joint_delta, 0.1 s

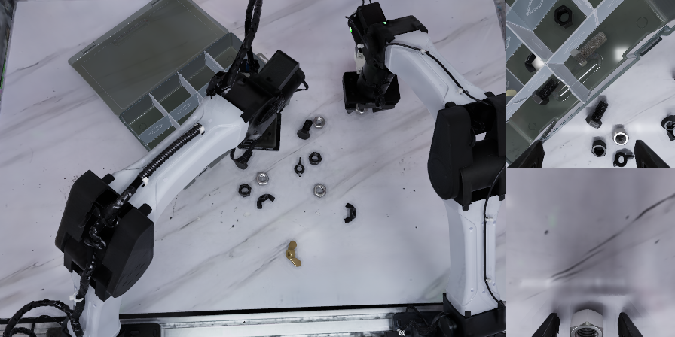R joints 14 137 111 -64 0 13, 445 -202 13, -1 -1 -100, -1 -100 1, 50. L joints -42 119 101 -64 -13 -35, 352 49 111, 27 8 -96, -7 -99 -10, 77. Camera 12 40 901, 33 -1 -94, -4 -100 0

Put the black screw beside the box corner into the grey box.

R500500500500500500501 L418558515464374069501
